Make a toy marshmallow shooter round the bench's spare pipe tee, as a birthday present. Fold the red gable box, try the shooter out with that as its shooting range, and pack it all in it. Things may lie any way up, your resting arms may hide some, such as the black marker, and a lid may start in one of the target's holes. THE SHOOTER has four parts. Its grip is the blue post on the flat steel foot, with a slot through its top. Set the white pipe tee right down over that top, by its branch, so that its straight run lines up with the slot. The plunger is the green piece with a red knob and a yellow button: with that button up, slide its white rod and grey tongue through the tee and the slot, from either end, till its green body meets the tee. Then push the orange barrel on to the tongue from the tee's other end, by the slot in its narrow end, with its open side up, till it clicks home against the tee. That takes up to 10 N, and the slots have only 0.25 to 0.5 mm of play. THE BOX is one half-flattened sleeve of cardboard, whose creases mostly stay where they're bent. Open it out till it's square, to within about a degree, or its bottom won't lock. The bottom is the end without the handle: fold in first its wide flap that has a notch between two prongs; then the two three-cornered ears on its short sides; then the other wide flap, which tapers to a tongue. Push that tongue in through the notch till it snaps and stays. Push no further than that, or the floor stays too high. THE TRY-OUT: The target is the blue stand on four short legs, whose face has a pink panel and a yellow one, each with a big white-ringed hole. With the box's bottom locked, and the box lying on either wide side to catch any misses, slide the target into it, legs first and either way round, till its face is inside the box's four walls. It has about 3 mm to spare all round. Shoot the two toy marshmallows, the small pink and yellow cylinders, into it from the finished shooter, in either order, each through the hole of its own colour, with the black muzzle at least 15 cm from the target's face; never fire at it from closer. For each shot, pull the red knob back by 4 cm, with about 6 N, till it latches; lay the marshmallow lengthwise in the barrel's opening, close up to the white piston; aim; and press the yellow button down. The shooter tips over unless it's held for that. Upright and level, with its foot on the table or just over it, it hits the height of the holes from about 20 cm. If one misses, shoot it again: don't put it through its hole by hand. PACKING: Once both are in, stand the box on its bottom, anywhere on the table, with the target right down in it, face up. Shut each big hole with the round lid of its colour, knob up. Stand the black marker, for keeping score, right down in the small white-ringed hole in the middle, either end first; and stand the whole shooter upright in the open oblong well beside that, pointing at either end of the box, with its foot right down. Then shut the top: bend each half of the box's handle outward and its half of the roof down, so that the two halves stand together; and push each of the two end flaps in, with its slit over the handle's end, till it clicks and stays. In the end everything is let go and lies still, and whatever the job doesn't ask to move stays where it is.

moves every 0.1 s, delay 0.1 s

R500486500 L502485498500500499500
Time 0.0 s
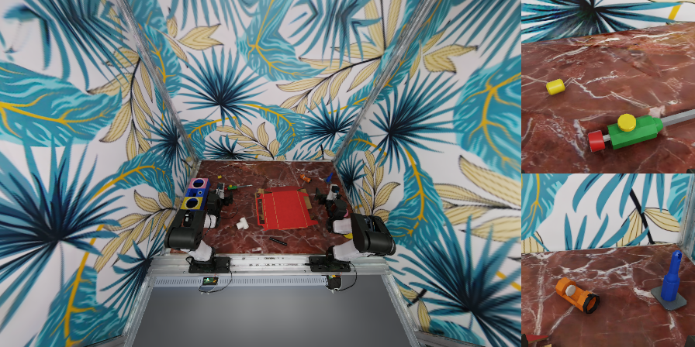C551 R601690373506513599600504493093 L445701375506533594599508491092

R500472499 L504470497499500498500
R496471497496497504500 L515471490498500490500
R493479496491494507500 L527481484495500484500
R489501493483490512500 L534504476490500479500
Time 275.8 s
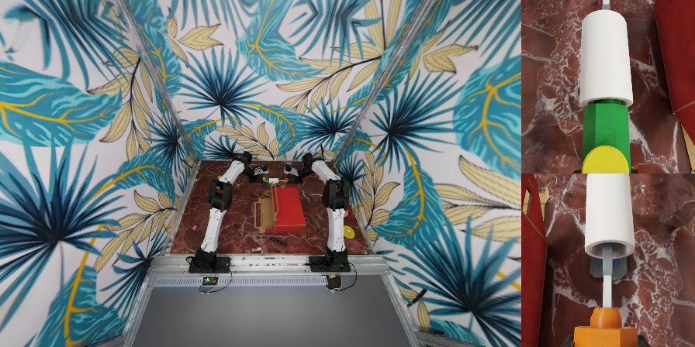C551 R546702394429570500501501600033 L508701395571570498499498400026

R490500501
R491500501
R491500502
R494500501
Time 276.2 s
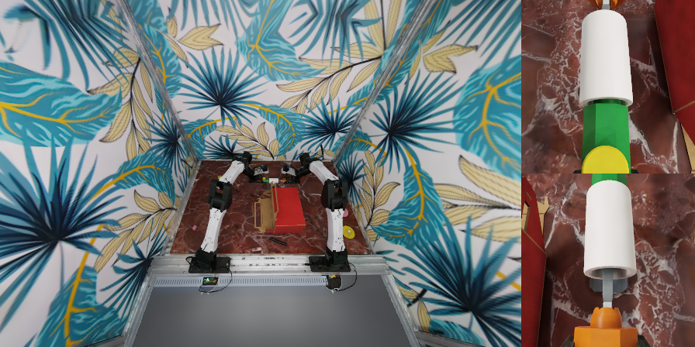C551 R542702394429570500501501600033 L508701395571570498499498400026

R494500502
R494500502
R495500502
R493500502
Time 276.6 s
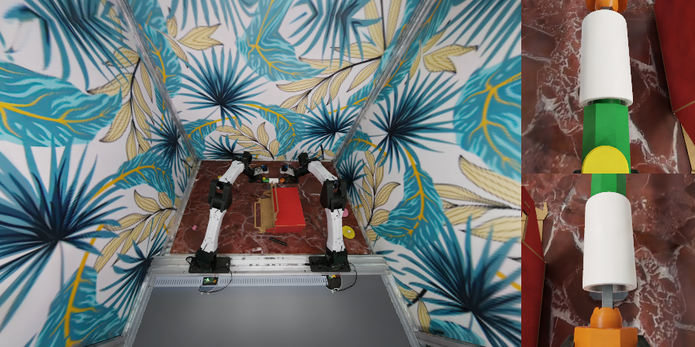C551 R540702394429570500501501600033 L508701395571570498499498400026

R492500501
R492500501
R495500501
R497500501
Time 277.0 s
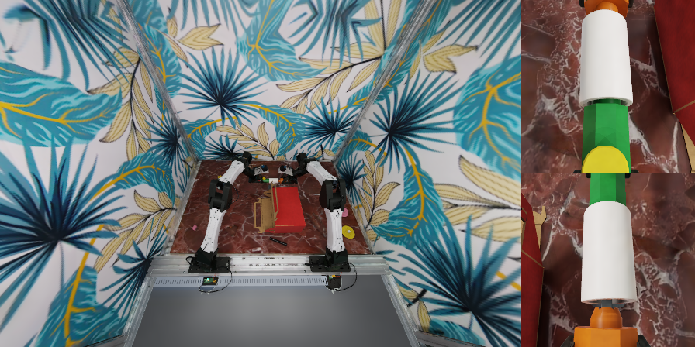C551 R538702394429571500501501600033 L508701395571570498499498400026

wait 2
R497499500501499501490 L503499500500500499490
R495498499 L505498499501501498490
R493497499501498502490 L507497498
R491497498501498503490 L509497497501502497490
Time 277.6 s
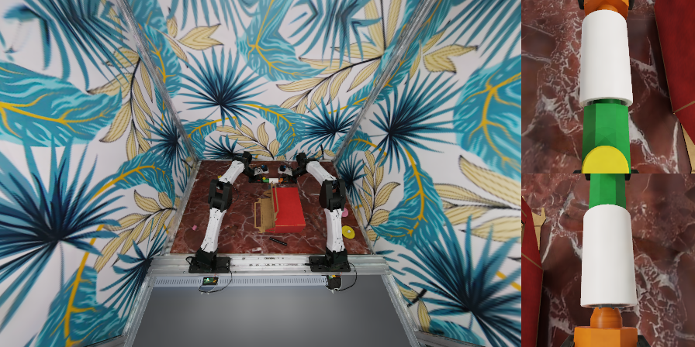C551 R538702394429570500501501600033 L508701395571570498499499400026

R490496497501497504490 L510496497501502497490
R488495496501497504490 L511495497502503496490
R489495496501497504490 L511495496501503496490
R489495496500497504490 L511495497501503496490
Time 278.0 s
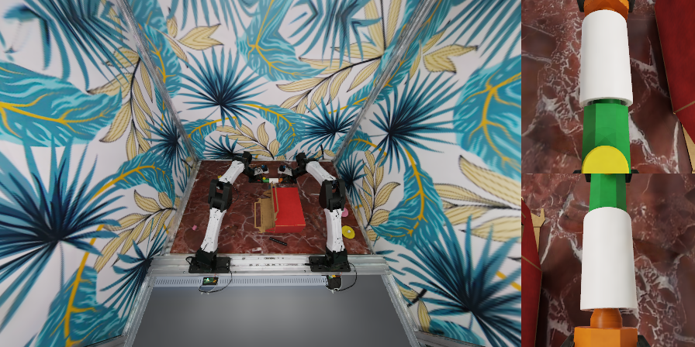C551 R537702395429570501501500600033 L508701395571570499499499400026

R489495496500497504490 L511495496501503496490
R490495496500497504490 L511495497501503496490
R489495496500497504490 L511495497501503496490
R489495496500497504490 L511495497501503496490
R489495496500497504490 L511495497501503496490
R490495496500497504490 L511495496502503496490
R490495496500497504490 L511495497501503496490
R490495496500497504490 L510496497501502497490
R490495497501497504490 L510495497501502497490
R490495497501497504490 L510496497501502497490
R491495497500498504490 L510495497501502497490
R492495497500498504490 L509496497501502497490
R492495497500498504490 L509496497501502497490
R492495497500498504490 L509495498501502497490
R492495497500498504490 L509496497501502497490
R492495497500498504490 L509496497501502497490
R492495497500498504490 L509496497501502497490
R493495497500498504490 L509496497501502497490
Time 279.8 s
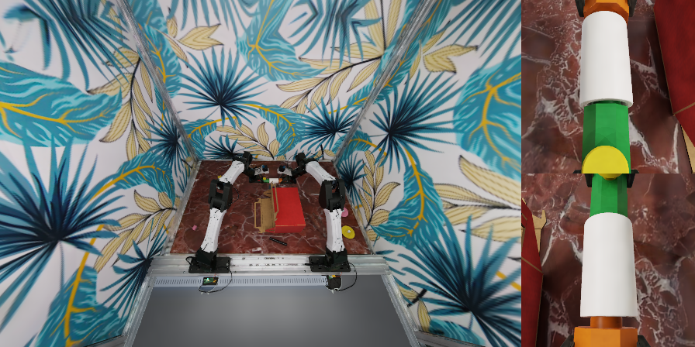C551 R537702394429570500500500600033 L508701395571570498499499400026

R494495498500498503490 L508496498501502497490
R495496498500499503490 L507496498501502497490
R495496498500499503490 L506496498501501497490
R496496499 L506496498501501497490
R496496499501499503490 L506496499501501497490
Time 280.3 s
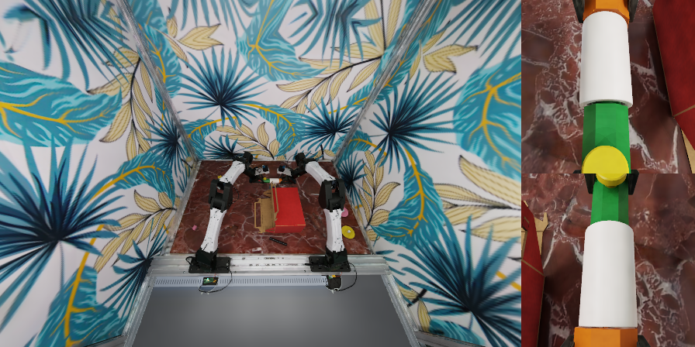C551 R536702394428570500500500600033 L509701395572570498498499400026

R496495499501499503490 L505495499501501497490
R495495499501499503490 L505495499501501497490
R496495499 L505495499501501497490
R496495499 L505495499501501497490
R496495499 L506495499501501497490
R496495499 L506495499501501497490
R498497500500499501490 L502496499500501498490
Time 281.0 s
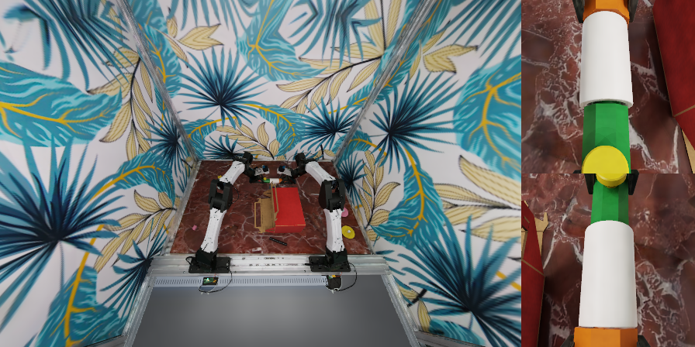C551 R536702394428570500500500600033 L509701395572570498498500400026

R501498501500500500490 L498497500500500499490
L498497500
R502500502500501499490 L496498501
R504501502 L493499501500499500490
R505501503500502498490 L491499502
R505501503 L489500502
R505501503 L486501503499498501490
R505501503 L485501502
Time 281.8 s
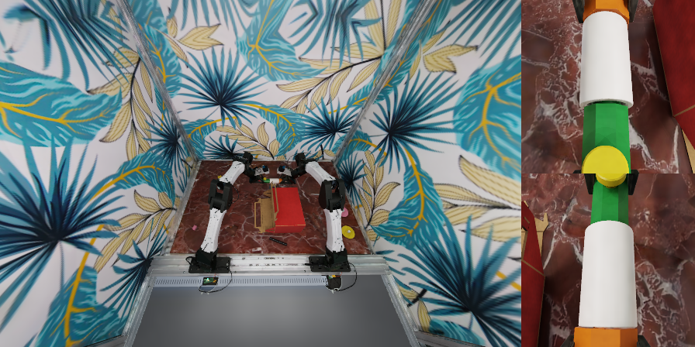C551 R536702394428570500500500600033 L509701395572569499498500400026

R505501503 L487501502
R505501502 L487501501
R505501502 L487501501
R505501502 L487501501
R505501502 L488501501
R505501502 L488501501
R505501502 L487501501
R505501502 L487501501
R505501502 L487501501
R505501502 L487501501
R505501502 L488501501
R505501502 L488501501
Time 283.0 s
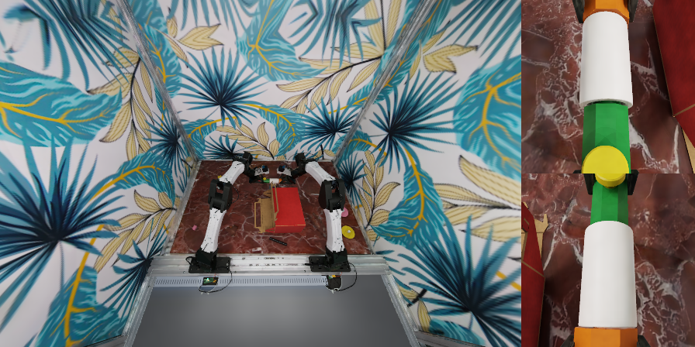C551 R536702394428570500500501600033 L509701395572569499498500400026

R505501502 L489501501
R506501502 L489501501
R506501502 L489501501
R506502502 L490501501
R506501502 L490501501
R506501502 L490501502
R506502502 L490501501
R506501502 L490501501
R506501502 L490501501
R506502502 L490501501
R502501502 L490501501499498502532
R498501502 L490501501499498502532
R498501503 L483494502499498502526
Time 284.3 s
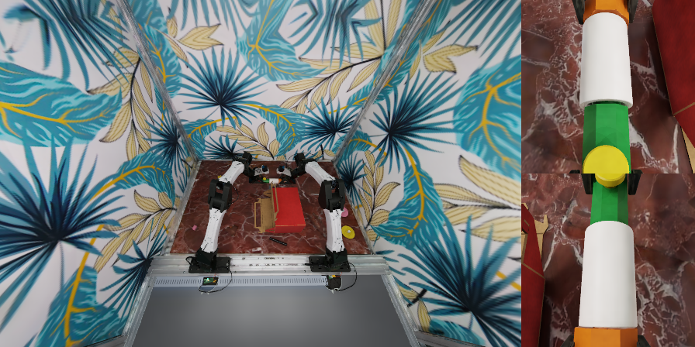C551 R535702394428570500500501600033 L508701395573569499498500400043

R499501503 L479490500498499503500
R500501503 L481494499498499504500
R501501504 L481491499498499504500
R502501504 L482493496497499505500
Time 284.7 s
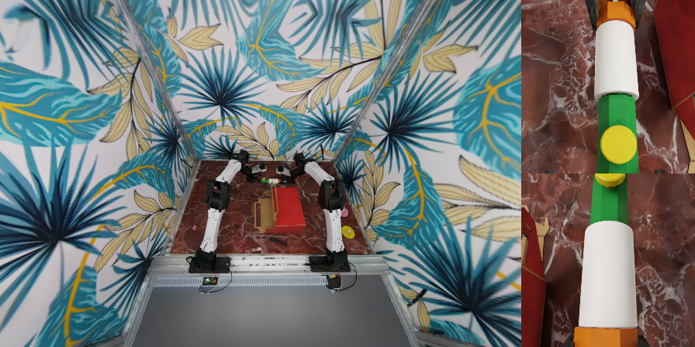C551 R534702393428570499500501600033 L504697396574567501499502400056

R502501504 L483492496497500505500
R502501504 L485495496498500505500
R502501504 L486498496497500504500
R502501504 L487502495496499505500
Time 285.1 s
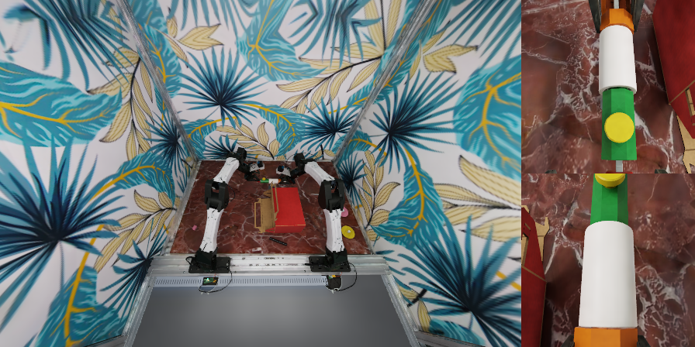C551 R534702393428570499500501600033 L502692396574568501499503400056

R502501504 L487500496497499504500
R502501504 L487499497497499504500
R502501504 L486498498497499504500
R502501503 L486496498498499504500
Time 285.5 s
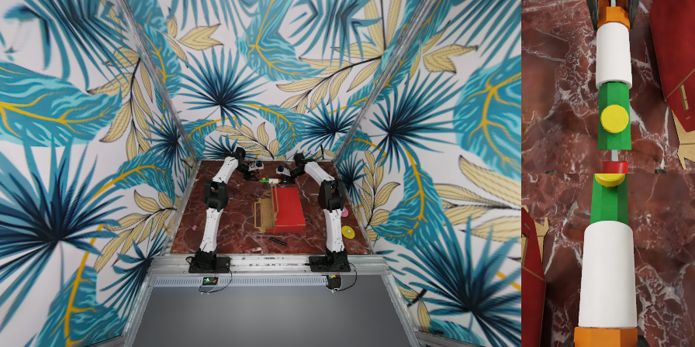C551 R534702394428570500501501600033 L500691396574568500499502400056

R501501503 L488501497497499504500
R501501503 L490507496496499505500
R502501503 L492507496496500505500
R502501503 L493507497497500505500
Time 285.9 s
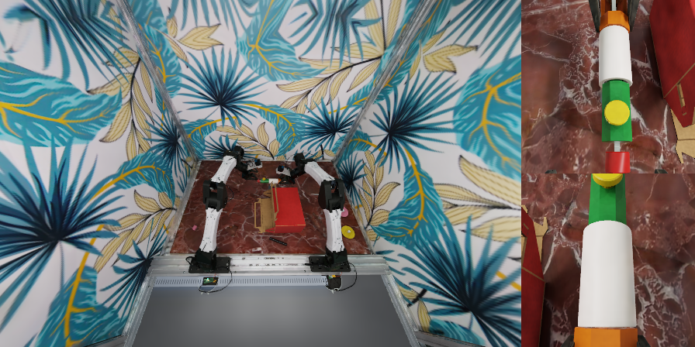C551 R534702394428570500501501600033 L498688396574567501499502400056

R502501503 L493508498497499505500
R502501503 L493513497496499505500
R501501503 L493514497496499505500
R502501503 L493514497495499505500
R501501503 L493514496495499505500
R502501503 L493514496495499505500
R502501502 L493514497496499505500
R502501502 L493514497496499505500
R502501502 L493514497496499505500
R501501502 L493514496495499505500
R501501502 L492514496495499505500
R501501502 L493513497496499505500
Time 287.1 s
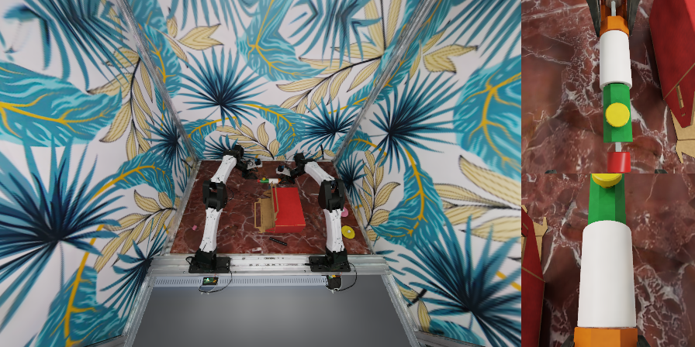C551 R534702394428570500501501600033 L498687396574567501499503400056

R501501502 L493513498496499505500
R501501502 L493513498496499505500
R501501502 L493513498496499505500
R501501502 L493513499497499505500
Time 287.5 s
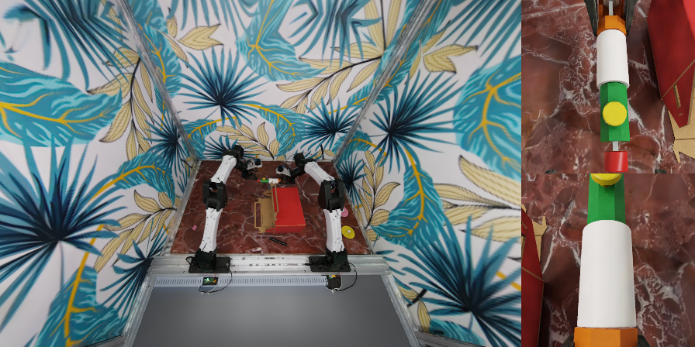C551 R534702394429570500501501600033 L498687396574567501499502400056

R501500502 L493513500497499504500
L493513500497499504500
L493513500497499505500
L494513500497499504500
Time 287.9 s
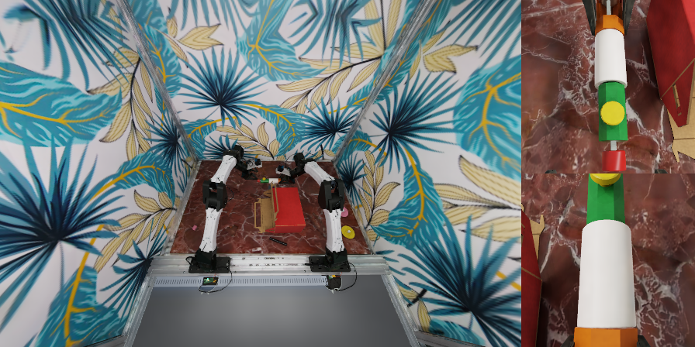C551 R535702394429571501501500600033 L498687396574567500499502400056

L493513500497499504500
L494513500497499504500
L494513500497499505500
L494513500497499505500
L494513500497499504500
L494512500497499504500
L494513500497499504500
R500488499 L474500500501496505500
R499476499500499500490 L455487500505494506500
R491457498506497502490 L438473500509491508500
R482443496511495504490 L432461503514490509500
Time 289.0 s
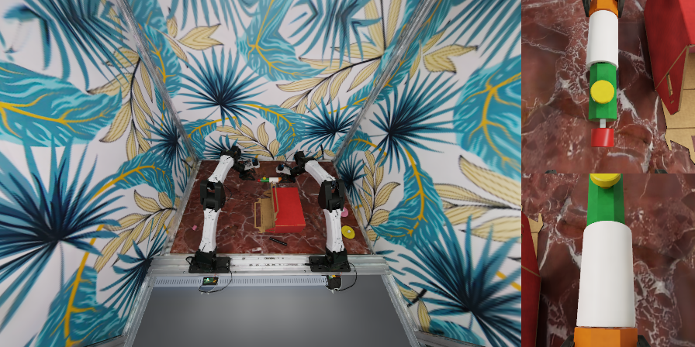C551 R535699395431572502502498600033 L492686394573568503502502400056

R475435489515493505490 L433461500515491510500
R469421486518492506490 L436468496513491511500
R475432489516493506490 L456488497506494510500
R475429488516494507490 L455491494505494511500
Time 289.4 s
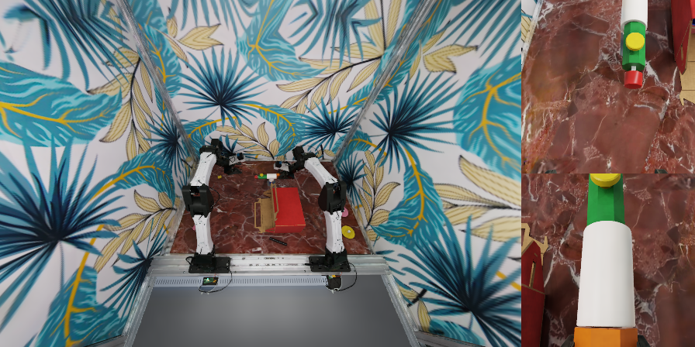C551 R529685394431572507497487599033 L471668394569568523513520403056

R476432485516495507490 L449489490505493512500
R470430478514495507490 L441480482507491513494
R464423472515495509490 L432470477509489514494
R472437479512496509490 L452481482505492512495
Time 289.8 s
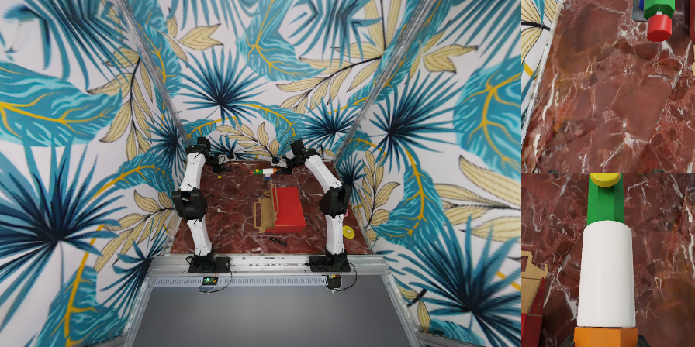C551 R522669390428569512493475597033 L456661392562570535518530407052

R475446480509498509490 L464491483502494511500
R476454483506500509490 L468501483499494510500
R473457482504501509490 L463502480498493511500
R475459484505500508490 L465500482499493510500
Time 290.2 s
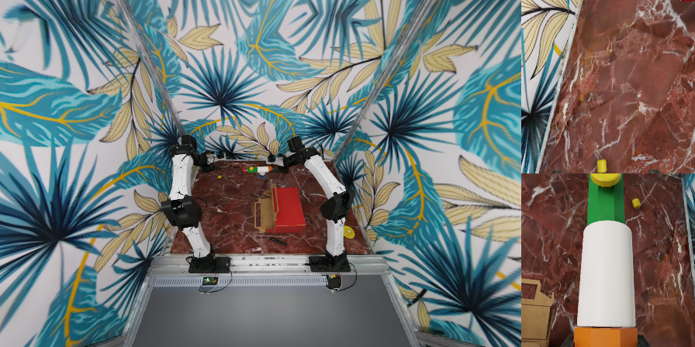C551 R514658383426565514493471596033 L445652386555570545522540411049

R470464481504499508490 L466499478499492510500
R467469480502499508490 L468502473497492510500
R464474478500499508490 L464504469496491510500
R469476482501499508490 L469505476496493509500
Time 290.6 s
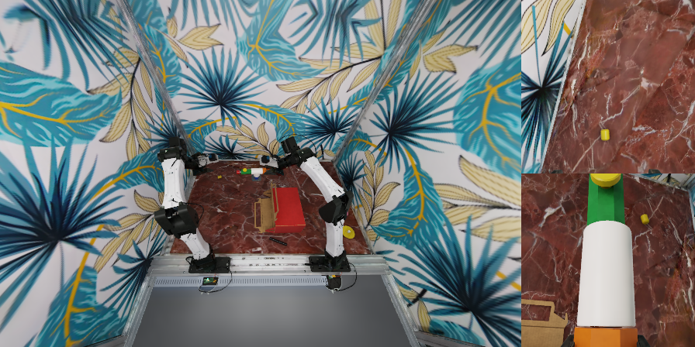C551 R506655376425565511493475597033 L436648379547572552525545414049

R471485485501497507490 L473512472494493508500
R472495487500496506490 L476520467492493507500
R469505486499495505490 L474525460490492507500
R472507489499495504490 L477519469491494506500
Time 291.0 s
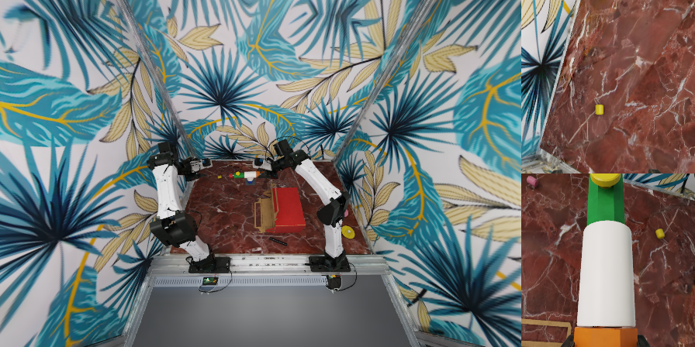C551 R498654370423564506491479597033 L429648370540574554529546416049

R473515489498495503490 L483522470490495505495
R473522490498494502490 L488530468488495503495
R472531490497494501490 L490539461485495502500
R475528492497494501490 L490531469487495502500
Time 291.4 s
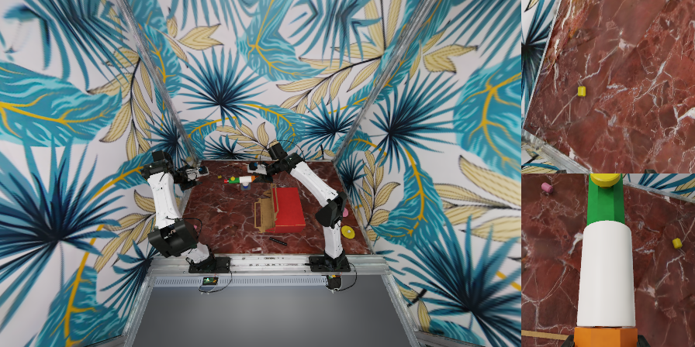C551 R492658364424565501486482597033 L426653360537577552532542415045

R475529492497494501490 L494531471487496501500
R477528492498493501490 L497535470485497500500
R476530490497493501490 L500541465483497499500
R479526490498493501490 L498533472485497500500
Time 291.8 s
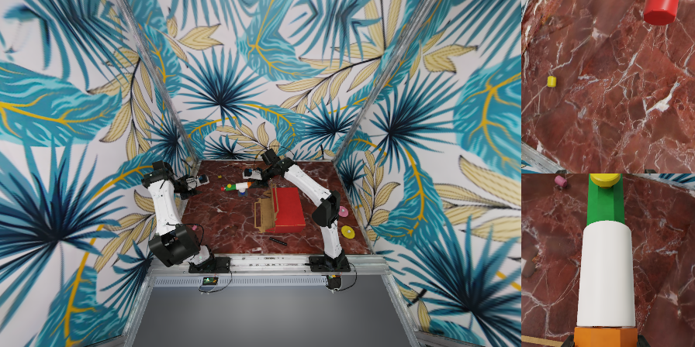C551 R487667361426567494481488597033 L427661351537581546535533412045

R479528489498493501490 L500533471485498499500
R480529488498492501490 L503535470485498498500
R480531487498492501490 L506540464483498497500
R482527489498492502490 L504532471485499498500
